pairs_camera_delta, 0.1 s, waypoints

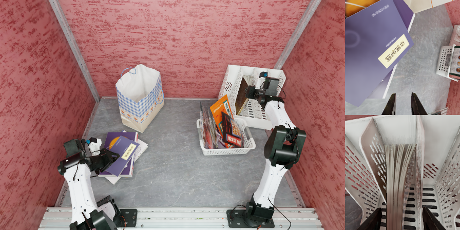R 458 -143 990, 1 -36 93, 99 15 4, 55. L -260 194 778, 44 3 90, 68 -66 -31, 20. Camera 885, 2 -64 -77

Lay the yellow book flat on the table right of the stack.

R: position x=-4 y=+6 z=+13 rotation rx=-1.6 ry=-0.5 rz=+0.5 | L: position x=+0 y=+0 z=+0 rotation rx=+0.7 ry=-0.2 rz=-0.4 grip=+1
